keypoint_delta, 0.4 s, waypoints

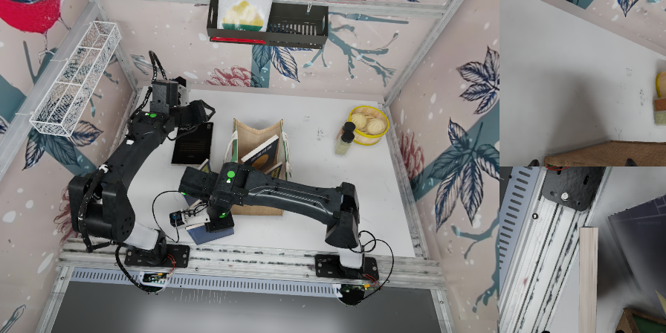R -89 711 218, -26 96 -10, -30 2 95, 37. L -127 656 568, 52 59 62, 80 -59 -10, 50. Camera 889, 2 87 49, 100 -3 0

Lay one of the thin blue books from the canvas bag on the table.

R495514500492501539515500468 L500500500504497500496502501
